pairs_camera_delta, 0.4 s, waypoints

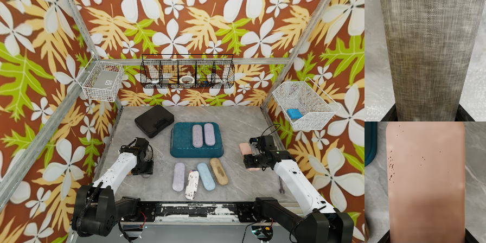R 370 217 805, 1 31 95, 100 -5 1, 67. L -198 278 822, 5 59 81, 100 -5 -3, 56. Camera 864, -1 -64 -77

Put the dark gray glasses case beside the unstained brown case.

R: position x=-4 y=-10 z=+2 rotation rx=+2.0 ry=-1.2 rz=+0.3 grip=-16 | L: position x=-35 y=-14 z=+27 rotation rx=+2.0 ry=-0.9 rz=+2.0 grip=-16
